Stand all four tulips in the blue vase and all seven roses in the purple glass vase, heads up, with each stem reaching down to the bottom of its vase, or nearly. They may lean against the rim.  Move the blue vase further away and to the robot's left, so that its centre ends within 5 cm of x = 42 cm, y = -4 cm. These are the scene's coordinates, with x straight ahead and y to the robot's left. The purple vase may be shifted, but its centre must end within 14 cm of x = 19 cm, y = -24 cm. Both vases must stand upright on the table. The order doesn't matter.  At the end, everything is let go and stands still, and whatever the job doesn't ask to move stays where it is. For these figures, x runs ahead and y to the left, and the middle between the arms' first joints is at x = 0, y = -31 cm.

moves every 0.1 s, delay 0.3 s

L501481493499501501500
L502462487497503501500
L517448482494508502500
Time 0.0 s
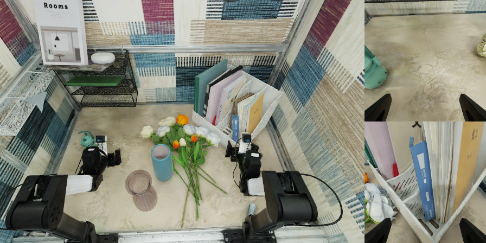C551 R570695375503523597600497498093 L412708373495551586600505503093

L531447482491514504500
L545462477485518504500
L552478469480520505500
L553483464479520505500
L551479463481519505500
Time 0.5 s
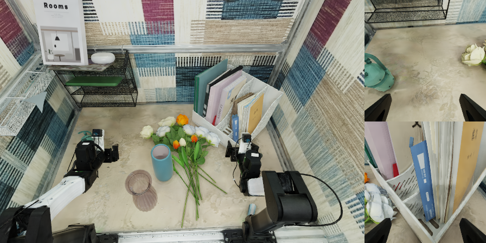C551 R570695375503523597600497498093 L419688369501553585600507494093

L549474463484518505500
L547471462485518505500
L540472464487515504500
L533475468489513504500
L527481472489510504500
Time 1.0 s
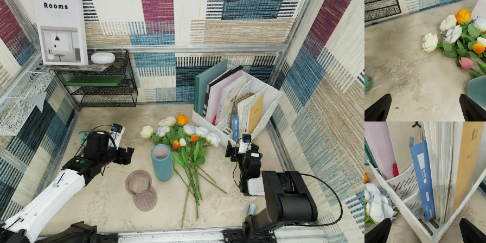C551 R570695375503523597600497498093 L443679359521569569593507465093

L527483473489510504500
L527481474490510503500
L526480475492509502500
L517485481494506502500
L514488483495505502500
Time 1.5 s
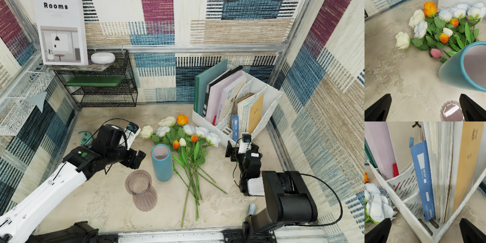C551 R570695375503523597600497498093 L458669349530577556585506447093

L512489486495504502500
L514486487496504501500
L512485489497503500500
L509487491498503500500
L507489492
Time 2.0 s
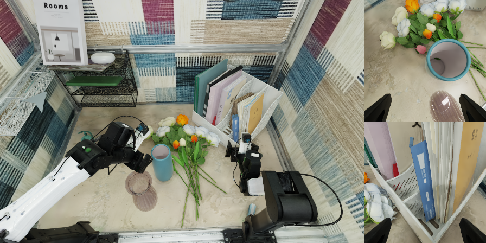C551 R570695375503523597600497498093 L465665343532582548579504439093

L508490493498502500500
L508490493
L508489494499502499500
L507489494
L505490496
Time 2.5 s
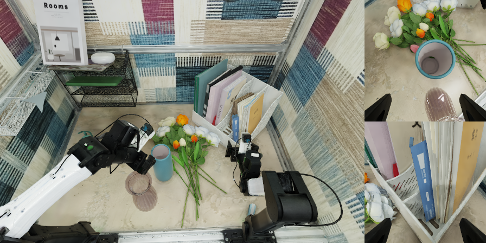C551 R570695375503523597600497498093 L468663341533583544577503437093

L504491497
L503493498
L503492499
L503492499
L503492499
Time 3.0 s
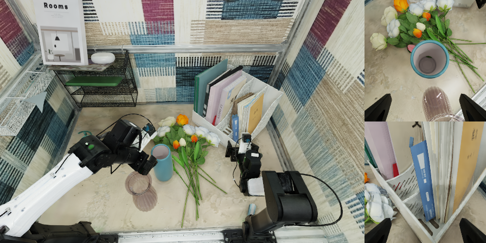C551 R570695375503523597600497498093 L469662339534584543576502436093

L502493499
L501496500
hold
hold
hold
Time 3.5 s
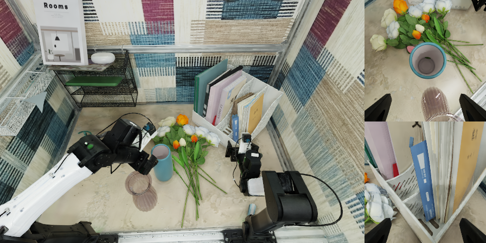C551 R570695375503523597600497498093 L470660339535583543576502436093

hold
L508511507500501501500
L517521514
L519523516500502500500
L520529518
L517530518
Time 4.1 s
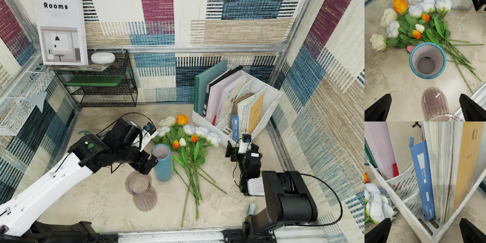C551 R570695375503523597600497498093 L472662340534584543576502435093

L517529517
L513521513
L511517511502501498500
L509515510502501498500
L509517509
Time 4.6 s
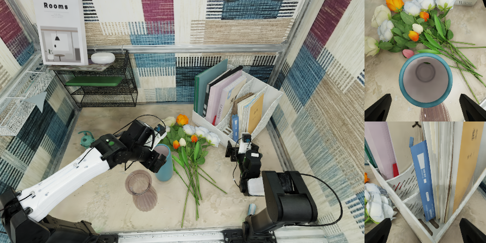C551 R570695375503523597600497498093 L478673346533585541576502435093

L507519508
L506517506
L505515505
L505514505
L504515505
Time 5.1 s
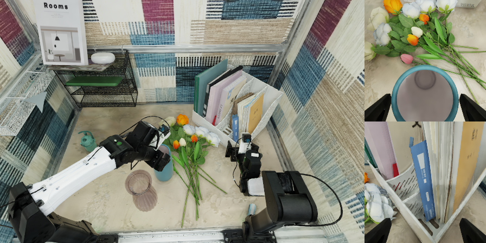C551 R570695375503523597600497498093 L480676349534584543576502435093

L504515504
L502513503
L501510501
L500509500
L500509500
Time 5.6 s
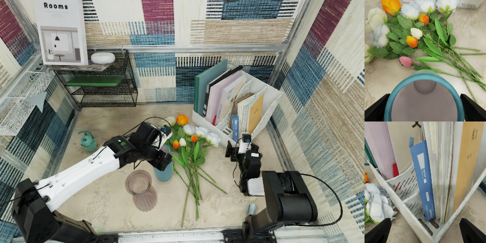C551 R570695375503523597600497498093 L482679351535583543576502435093

L499509500
L499509500
L499507500
L500504500
hold
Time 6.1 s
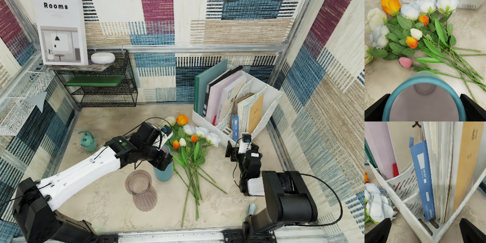C551 R570695375503523597600497498093 L482680351535583543576502435093

hold
hold
hold
L500500499500501500468
L500500499500500500468
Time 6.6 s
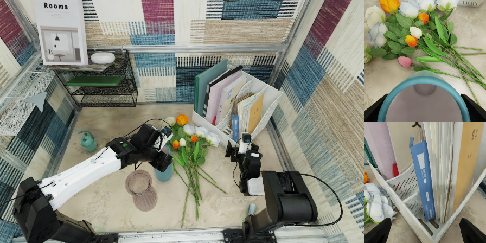C551 R570695375503523597600497498093 L482681351535583543576502435093

L500500499499500500480
L500500499499500500480
L499500500499500500480
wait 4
L500488499
L500476499
L500464499
L501453501
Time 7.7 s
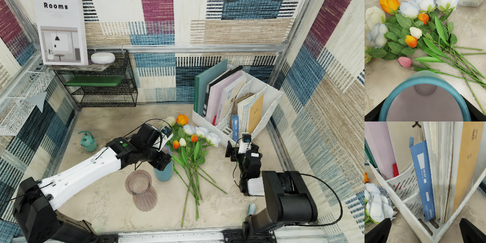C551 R570695375503523597600497498093 L482681351535583543575502434081

L500440507506499496490
L499432511508497495490
L485445518508493495490
L471462523507489496490
L460477527506486497490
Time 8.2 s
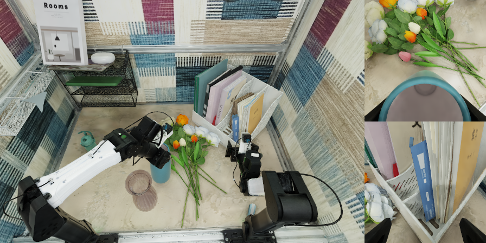C551 R570695375503523597600497498093 L481671349532587537575501434081

L469479520506489498490
L472476520508490497490
L470475521510489497490
L464474525510488496490
L470473522511489496490
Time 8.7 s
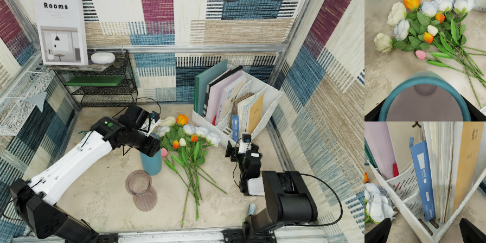C551 R570695375503523597600497498093 L469668356526588539583500444081

L469473521511489497490
L469473521511489497490
L463472524511488497490
L469472521511490497490
L469472522512490498490
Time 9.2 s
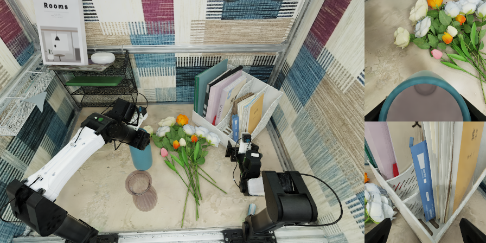C551 R570695375503523597600497498093 L457668362520589542590500456081

L469472523512489498490
L465472527512488498490
L471472525512490499490
L471474527512490499490
L470475530512489500490
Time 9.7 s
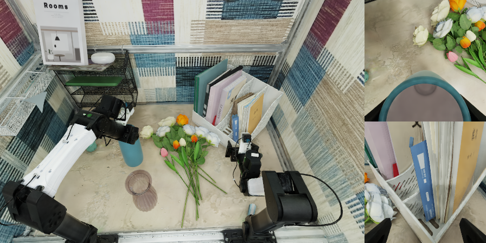C551 R570695375503523597600497498093 L443668368514589544596500471081

L466476533512488500490
L468487532513489500490
L475496528513491500490
L487495523513494500490
L493499518512496500490
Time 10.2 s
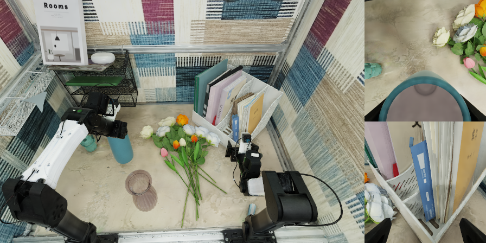C551 R570695375503523597600497498093 L429670373507589545599500484081

L496498518513497500490
L497498518513497500490
L496489517514497500490
L496484518514497500490
L496487515513497500490
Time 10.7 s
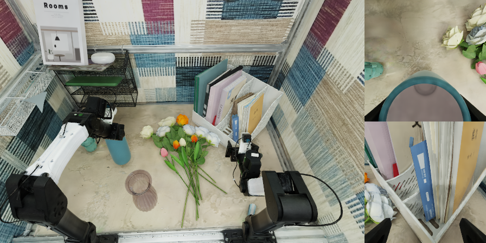C551 R570695375503523597600497498093 L427680374506590544599500487081

L496490512511497501490
L495493509509497501490
L495496508508497501490
L495499507507497501490
L495502505505497501490
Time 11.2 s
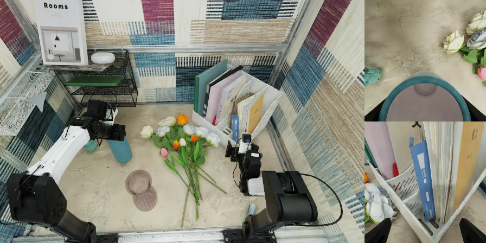C551 R570695375503523597600497498093 L427681377506586550599500487081

L495502504504497501490
L494501502503497502490
L494501501502497502490
L494501500501497502490
L494501500501497502490
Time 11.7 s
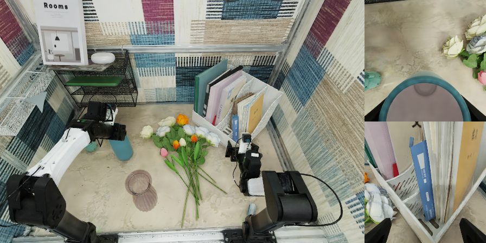C551 R570695375503523597600497498093 L427681379507584554599500487081

L494501500501497502490
L495501500
L495501500
L495501500
L496501500
L496501499
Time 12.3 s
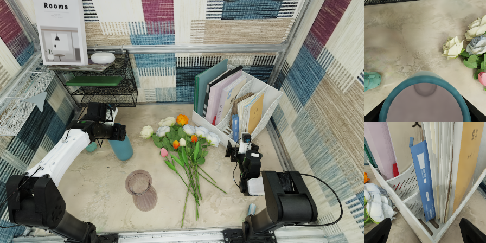C551 R570695375503523597600497498093 L427681379506583555599501487081

L496501499
R500492487500500500460 L497501499500499501514
R499485474500500500460 L497501499500499501513
R499478463500500500460 L497501499499499501511
R499486470499500500467 L500496501
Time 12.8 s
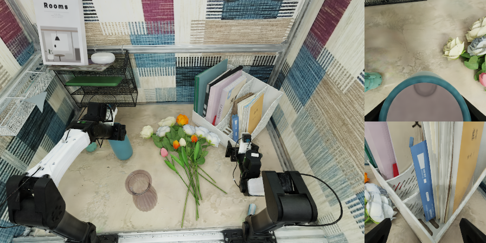C551 R570693374503523597600497498064 L426681379505583555599502489087

R496501476489499499476 L501495501
R493515480480499498492 L501495502
R486518485476497497500 L500483493
R480514494477496496500 L499471484
R478519498475496495500 L498460478
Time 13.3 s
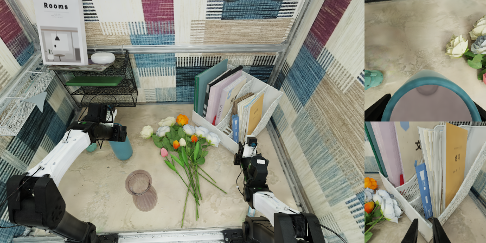C551 R569684364502521598600497498022 L426682379504584554599502489092

R472523498473495494500 L498452473508501498500
R467521499472494493500 L497450472513500497500
R477516498479496495500 L500467478510501497500
R477514497479496495500 L497483479511501497500
R473514496478496495500 L494495480513500497500
